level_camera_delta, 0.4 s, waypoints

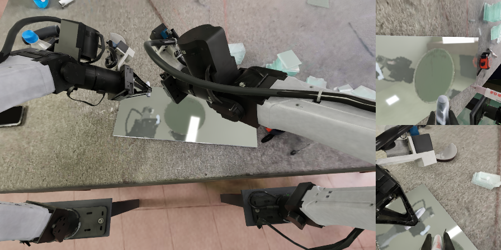R -44 378 280, -59 57 58, 68 -4 73, 10. L -107 446 274, 72 66 20, 69 -72 -10, 12. Camera 571, 3 93 35, 100 -3 0

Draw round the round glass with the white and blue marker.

R489550512473487508490 L546520471489465477488
